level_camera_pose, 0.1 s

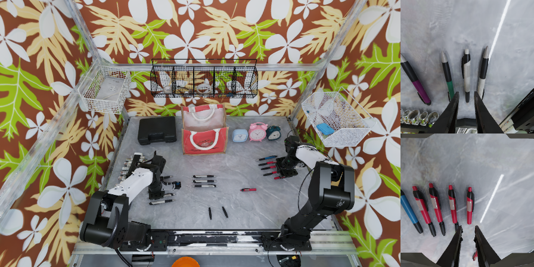R 420 854 406, 0 100 1, 22 1 -98, 23. L -203 864 303, 0 100 -1, 15 -1 -99, 22. Camera 901, 0 78 62, 100 0 0
R605714351500600501522501402023 L449716326500600499515499401022

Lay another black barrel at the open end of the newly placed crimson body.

R594707345500600499540500408024 L449716326500600499515499401023
